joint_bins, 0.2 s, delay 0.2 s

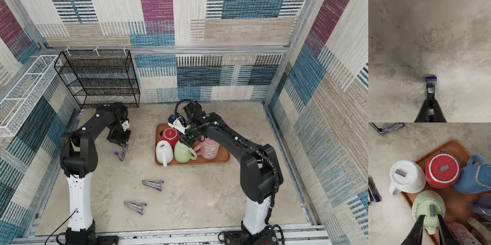R joints 28 105 88 -44 -13 -26, 385 -59 148, 30 42 -86, 83 -56 2, 20. L joints -7 133 112 -71 0 0, 439 245 38, -4 0 -100, -13 -99 1, 8. Camera -123 -58 883, 64 -1 -77, -3 -100 -2

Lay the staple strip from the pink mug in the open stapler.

128 128 128 128 128 128 54 128 131 129 128 128 129 13
